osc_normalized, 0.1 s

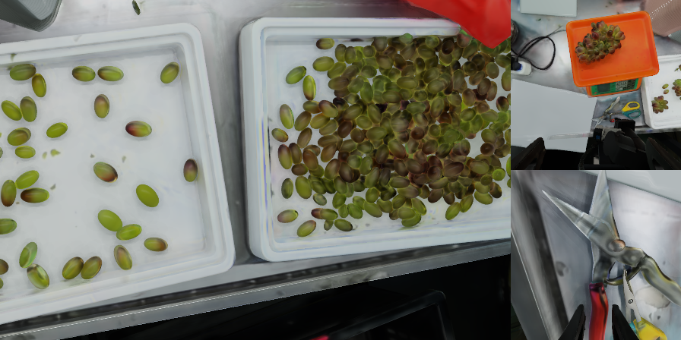R 183 159 22, 17 17 -97, 99 -4 16, 27. L 275 254 385, 47 -1 -88, 0 -100 2, 93. Camera 377 -51 1054, -4 -38 -92, -4 -92 39

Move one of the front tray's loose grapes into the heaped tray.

[0.020, -0.027, 0.090, -0.007, 0.003, -0.004, 0.43, 0.000, 0.000, 0.000, 0.000, 0.000, 0.000, -1.00]
